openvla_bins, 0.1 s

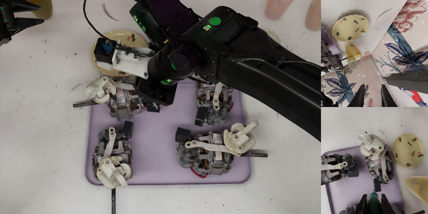R -36 -43 619, -44 19 88, 22 -92 31, 19. L -254 -187 653, 67 -22 71, -26 -97 -5, 22. Camera 728, 0 -44 -90

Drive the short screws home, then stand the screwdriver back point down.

128 128 128 128 128 128 0 128 128 128 128 128 128 62
